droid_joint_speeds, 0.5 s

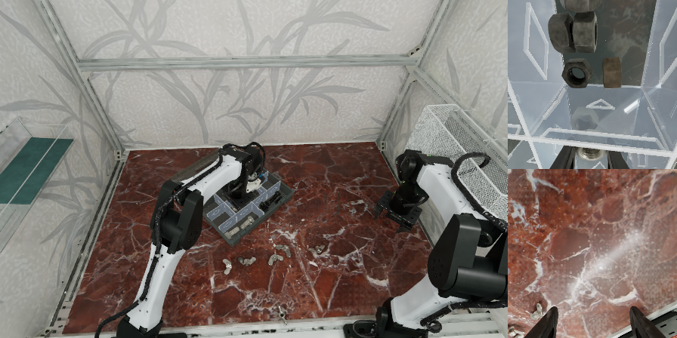R joints -15 91 75 -74 0 30, 266 -373 123, -1 1 -100, -70 -72 0, 59. L joints -32 136 119 -71 -7 18, 409 76 39, 8 9 -99, -76 -64 -12, 24. Camera -120 36 816, 67 -3 -74, -5 -100 0

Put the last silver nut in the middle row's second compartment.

[0.00, 0.00, 0.00, 0.00, 0.00, 0.00, 0.35, 0.00, 0.00, 0.03, -0.03, -0.01, 0.00, 0.57]
